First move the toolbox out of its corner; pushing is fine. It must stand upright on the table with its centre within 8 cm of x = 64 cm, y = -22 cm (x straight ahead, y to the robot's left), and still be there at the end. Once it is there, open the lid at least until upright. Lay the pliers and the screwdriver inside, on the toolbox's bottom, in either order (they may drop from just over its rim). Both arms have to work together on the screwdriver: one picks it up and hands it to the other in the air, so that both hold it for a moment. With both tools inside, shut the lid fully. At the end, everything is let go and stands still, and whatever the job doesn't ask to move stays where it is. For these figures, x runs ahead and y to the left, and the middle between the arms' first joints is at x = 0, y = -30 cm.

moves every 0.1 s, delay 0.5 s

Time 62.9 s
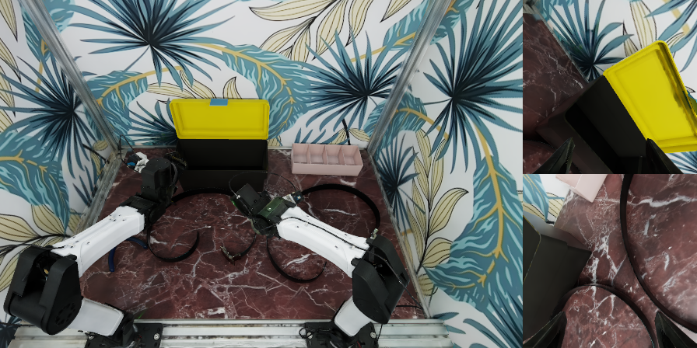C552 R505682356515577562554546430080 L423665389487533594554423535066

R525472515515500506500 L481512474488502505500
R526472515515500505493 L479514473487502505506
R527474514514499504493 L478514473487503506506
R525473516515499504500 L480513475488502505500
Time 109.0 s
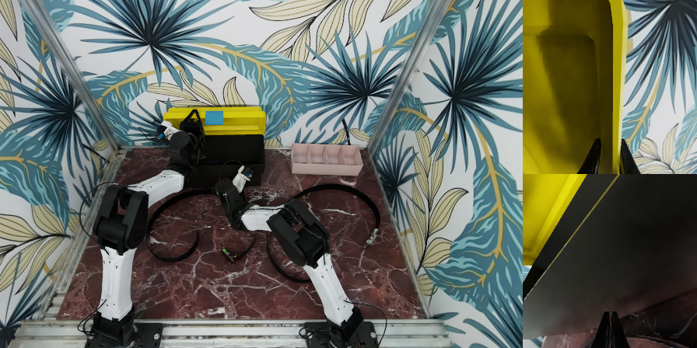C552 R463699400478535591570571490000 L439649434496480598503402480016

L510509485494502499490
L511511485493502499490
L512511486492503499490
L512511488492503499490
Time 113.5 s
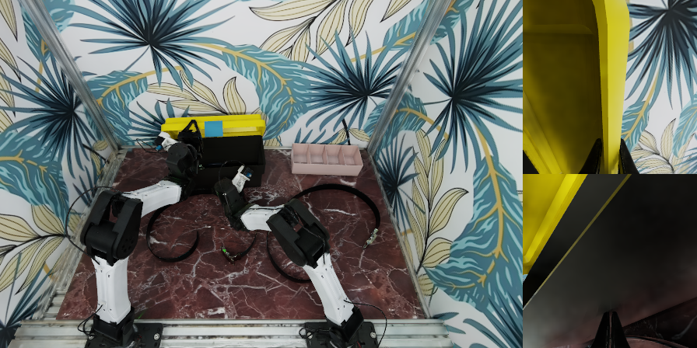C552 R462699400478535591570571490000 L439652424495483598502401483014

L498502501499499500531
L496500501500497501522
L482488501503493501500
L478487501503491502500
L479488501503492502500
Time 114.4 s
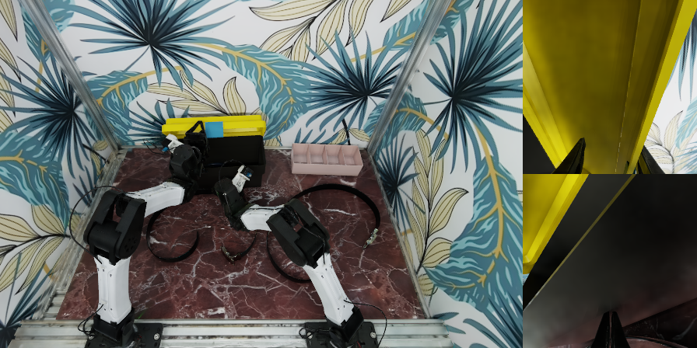C552 R462699400478534591570571491000 L444656424502487599498401487045

L475482472489488499500
L476467475487490497500
L478451482486492496500
L482436492487493495500
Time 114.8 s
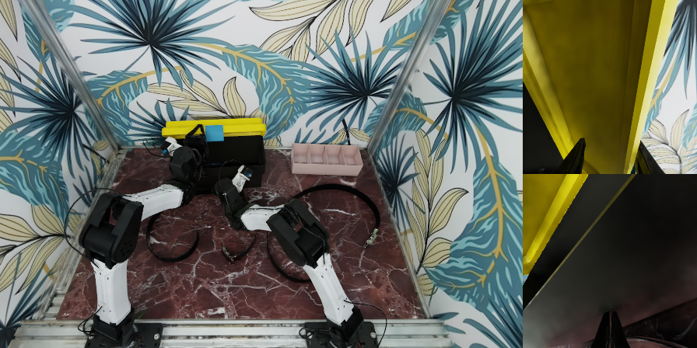C552 R462699400478534591570571491000 L444659420501494600503400494045

L484424498488494495500
L483433509490495496500
L483443519494495496500
L483456533499495496500
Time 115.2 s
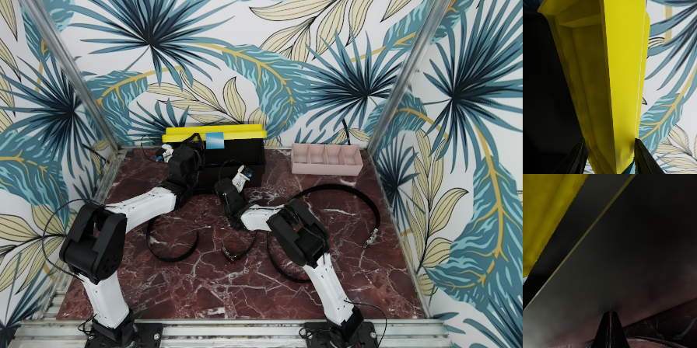C552 R462699400478534591570571491000 L441661412496514599506401514045

L485484538496496497500
L487496531496497498500
L488487531500496497500
L488470533506496495500
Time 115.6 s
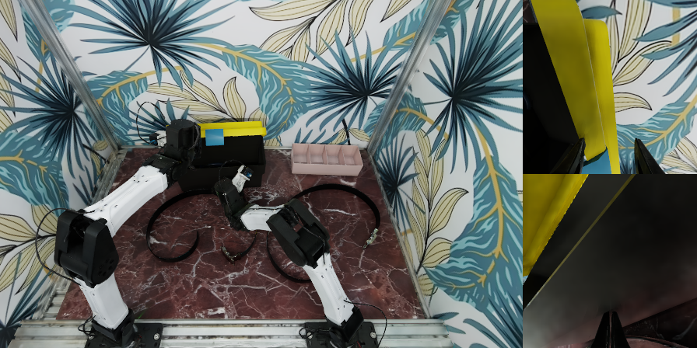C552 R462699400477534591570571491000 L440648413495533594505406533045

L488466528508496495500
L488472516510495495500
L488477505512495495500
L490481495512495495500
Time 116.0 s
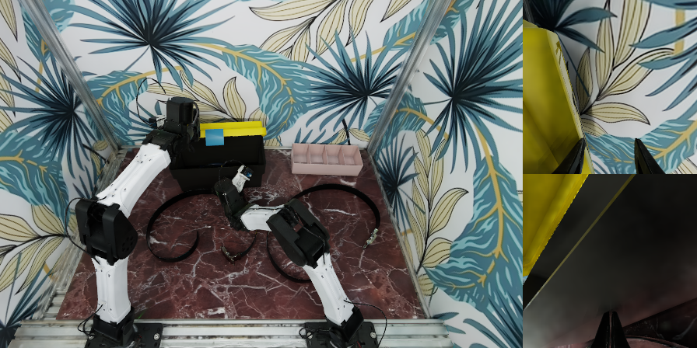C552 R462699400477534591570571491000 L438647425493541591504409541045

L490482486511495495500
L491479478511495496500
L491471476512495495500
L493464476516495495500
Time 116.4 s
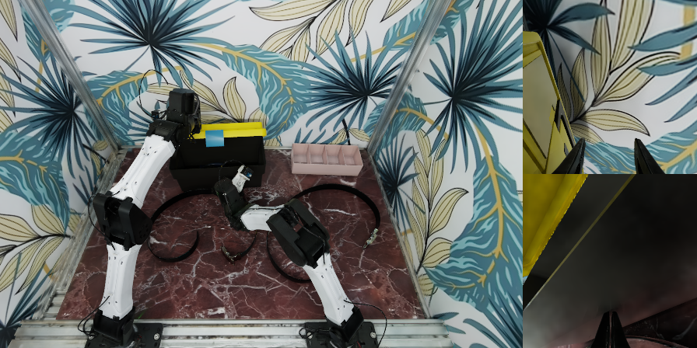C552 R462699400477534591570571491000 L438649433494543590502410543044

L494459478519495494500
R503498491 L494461480520494494500
R505495482 L494464483520494494500
R510493475 L494469487519494495500
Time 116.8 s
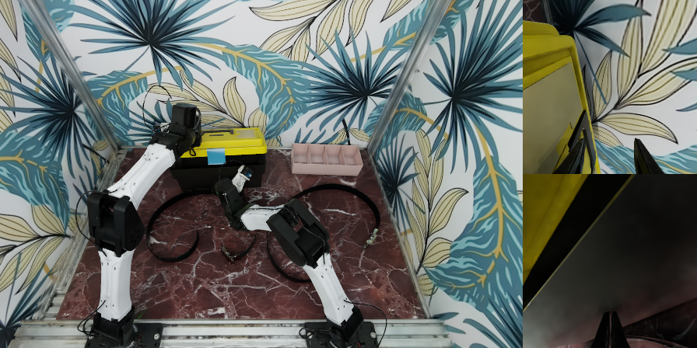C552 R462699400477534591570571491000 L437662428493549587503413550044

R512484469 L494473489518494495500
R514470468503500503500 L493472493517494495500
R517463469504500505500 L493479493514495496500
R521465470504501505500 L494485495511496497500
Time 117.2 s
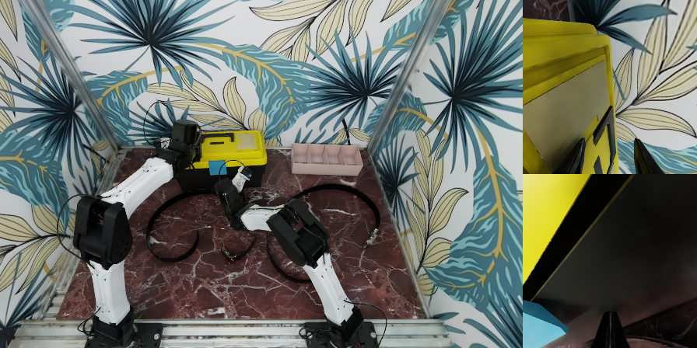C552 R463700400478535591570571490000 L437669418493551586503414551044

R521471473503502504500 L495489496509496497500
R515478478503501503500 L496491497507497498500
R512482480502501503500 L496493497505497498500
R511485482502501502500 L496495497503497499500
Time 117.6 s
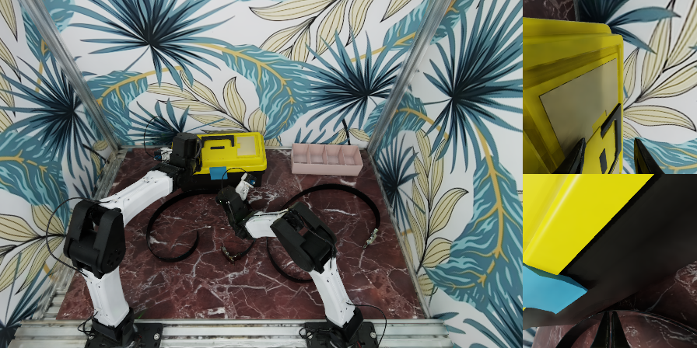C552 R467700391478538590573568489000 L437673413493546589501411546044

R511486482 L496496497502497499500
R510485484501501503500 L496497497
R509485486501501503500 L496498497
R508487487 L496499496
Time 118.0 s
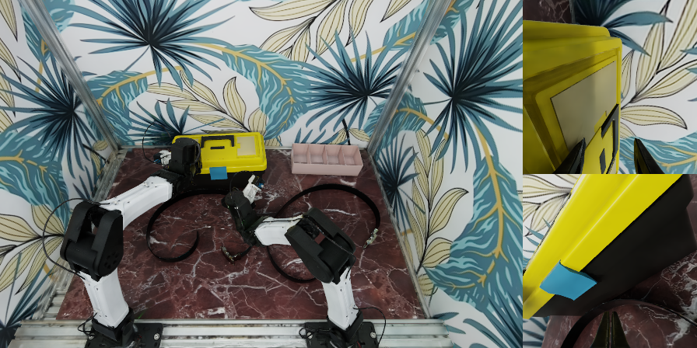C552 R473693384478536591571569490000 L437673412493540591499408540044

R506491489 L496502496
R504495491 L496505496500498500500
R503496492 L496508495
R503496492 L496508496
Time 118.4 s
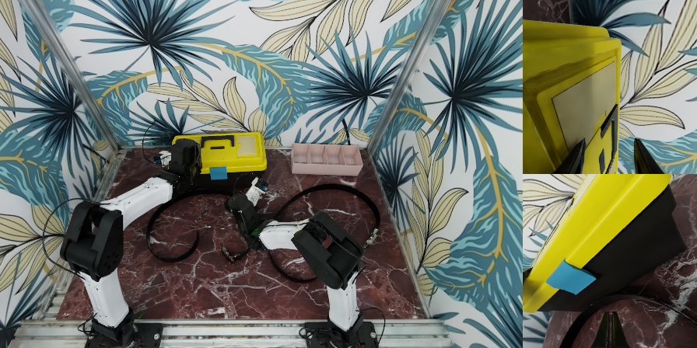C552 R476691381478535591571570491000 L437673412492539592499408539044

R503496492 L496507496
R503496492 L496507496497499501500
R502496494 L496507495497499501500
R501497497 L496507495497499501500
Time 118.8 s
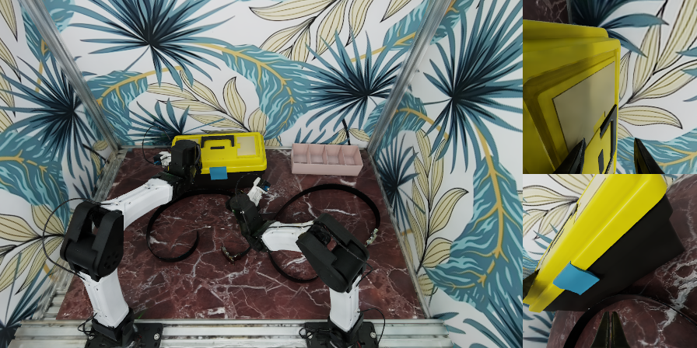C552 R477689380478534591570570491000 L437673412492537593498407537044

L496507495497499501500
R501502499 L496507496497499501500
R501502499 L496507496497499501500
L497507496497499501500
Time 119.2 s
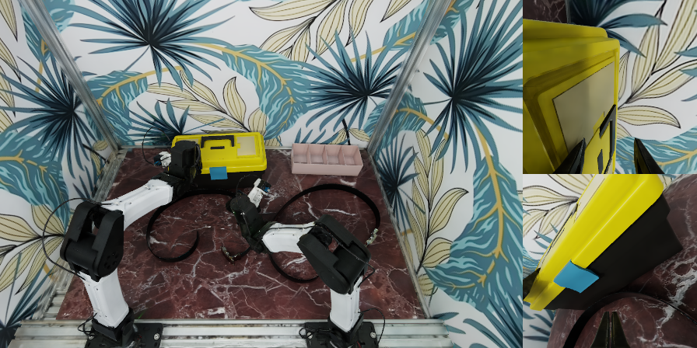C552 R477689378477534591570571491000 L437673412492536593497407536044

L497507496497499501500
L497507497497499501500
L498506498497499501500
L498506498497499501500
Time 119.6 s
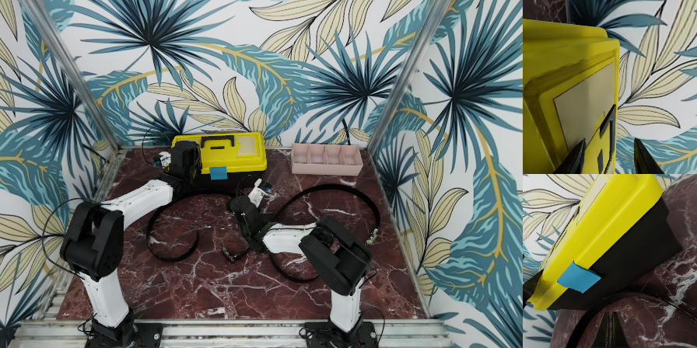C552 R477688378478534591569571490000 L437673412492536593497407536044

L498506499497499501500
L498506499
L499506499
L499506499
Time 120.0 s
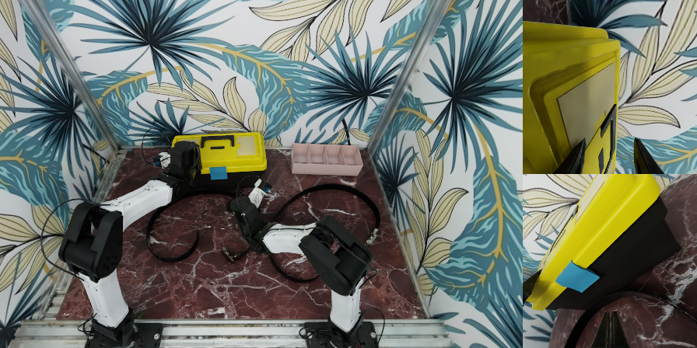C552 R477688378478534591570571490000 L437673412492536593497407536044

L498506499
L498506499
L499506499
L499506499
R502497498500499500514 L498498496495499502500
R504495495500499500512 L497490493493499503500
R506493493500499500521 L497477492494499503500
R506493493500499500512 L497464492498499502500
R506494492500499499519 L499455484502498501507
R506496492500499499513 L501446477507498499507
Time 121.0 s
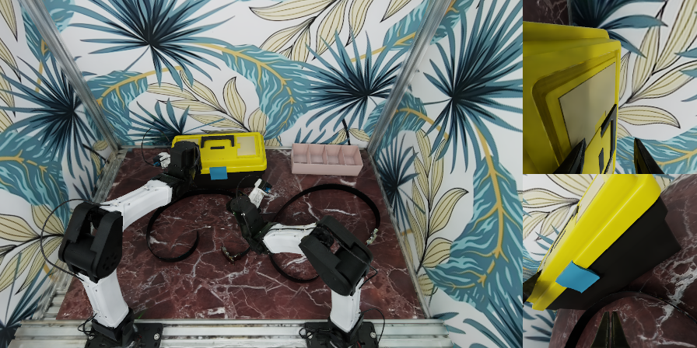C552 R477688378478534591570571490001 L437673412492537593497407537044

R506497492499499499518 L502445469510497498514
R505497493499500499512 L502445469513497496511
R504498495499500498507 L501439476517496494506
R502500496 L500435492521496493500
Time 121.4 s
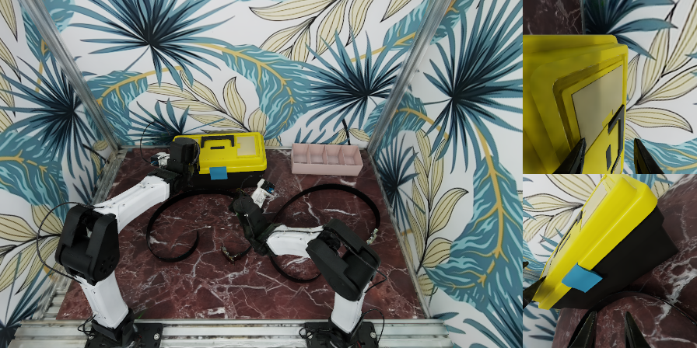C552 R480685376478533592569572491026 L435673408490547588500412547045

R503502497499500498513 L502433498522496492510
R504503497499500499512 L503435500522497492510
R504502497500500499506 L505436499522498491505
R503501498 L505435500523498491500
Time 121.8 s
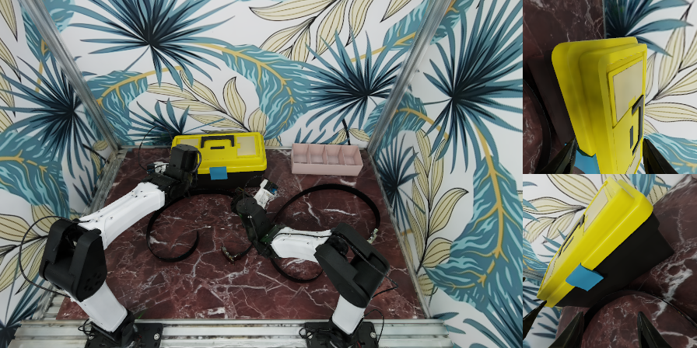C552 R481683374477533592569572491047 L436674394488556582506418557060

R502500499 L505435504523498490500
R501499500 L505436506522498490500
R501499500 L505437507522498490500
R502499499 L505437506522498490500
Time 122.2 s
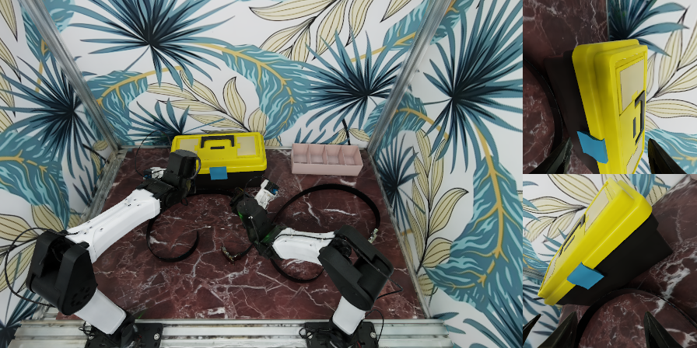C552 R482682372477534591569572491059 L436672387487556582506418557070

R502500499 L505438505522498490500
R502501499 L504438508522497490500
L503439511522497490500
R501502500 L503440513522497491500
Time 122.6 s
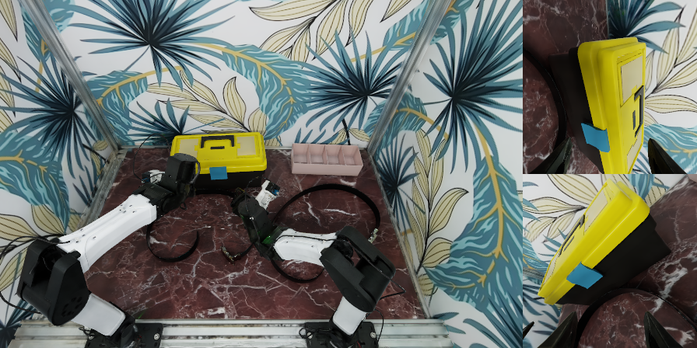C552 R483682372477533591569572491059 L437670383489555582507418556070

L503441514521497491500
L503441514521497490500
L504441514522497490500
L504442514521498490500
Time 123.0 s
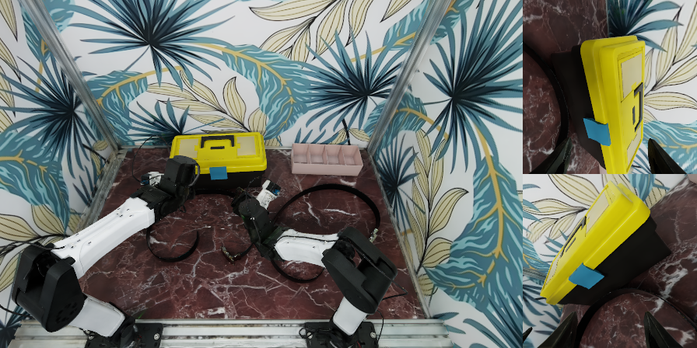C552 R483681372477533592569572491059 L437669381489555583507417556070

L506449515519499491500
L506460514516499492500
L506474512512500494500
L505484509508500496500
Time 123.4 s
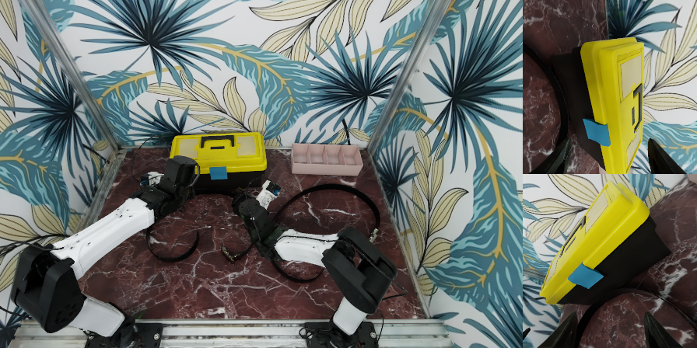C552 R483681372477533592569572491059 L437668381488554583507417555070

L504489507506501497500
L503492505504501498500
L503496503
L502499502
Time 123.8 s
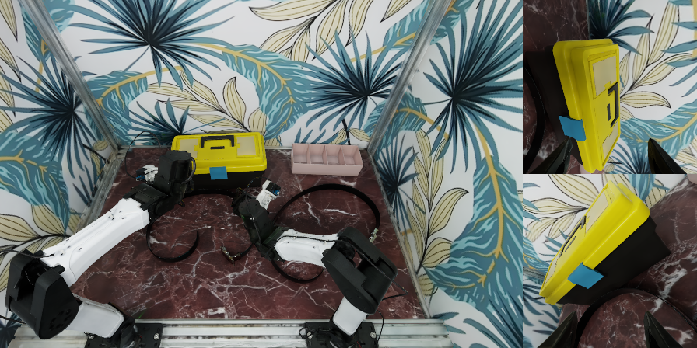C552 R483681372477533591569571492059 L437658383489545589501411545070

hold
L501502500
L501503500
L501503500
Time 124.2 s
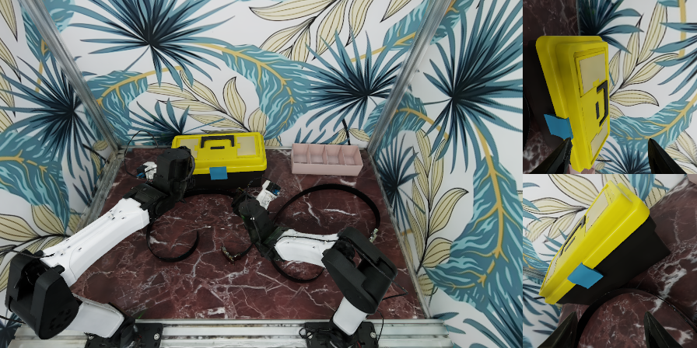C552 R483682372477533591570571492059 L438654384490540591498408540070

L501503500
L501503500
L500503500
L500503500
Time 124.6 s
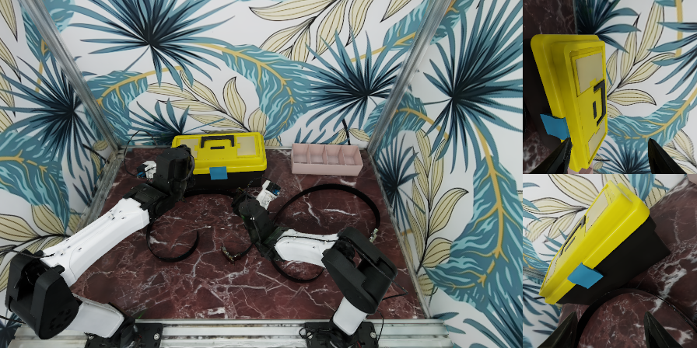C552 R483682372477533591570571492059 L438653385491539592498408539070

L500503500
L500502500
L499502500
L499502500
L500502500
L500502500
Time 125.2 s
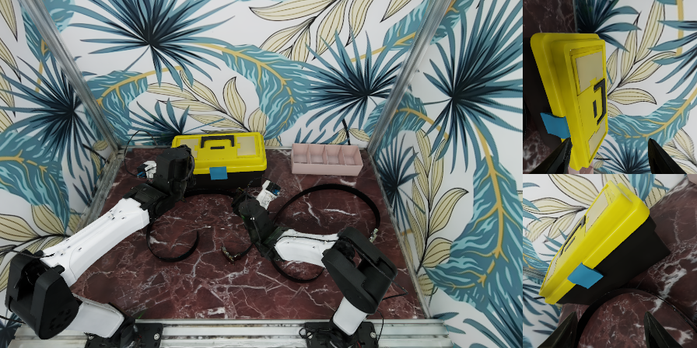C552 R483682372477533591570571491059 L438654385491539592499408539070

L500502500
hold
hold
hold
hold
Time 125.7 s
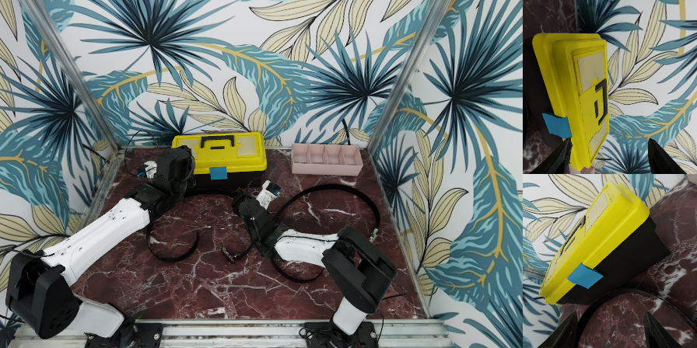C552 R483682372477533591570571491059 L438654385491539591499408540070

done
